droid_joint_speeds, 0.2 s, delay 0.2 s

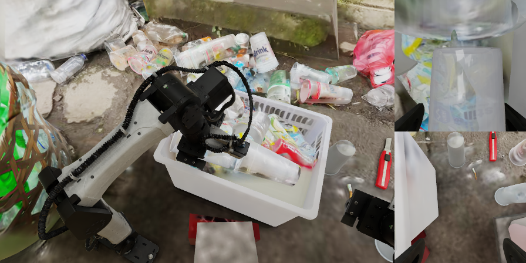R joints -13 77 98 -83 -6 -12, 277 -277 302, 47 -1 -88, 0 -100 1, 94. L joints -22 91 105 -89 5 65, 283 99 267, 22 -18 -96, -98 -7 -21, 93. Camera 20 -15 832, 44 24 -87, 46 -89 -1

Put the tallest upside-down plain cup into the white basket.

[0.00, 0.00, 0.00, 0.00, 0.00, 0.00, 0.00, 0.00, 0.00, 0.00, 0.00, 0.00, 0.01, 0.00]
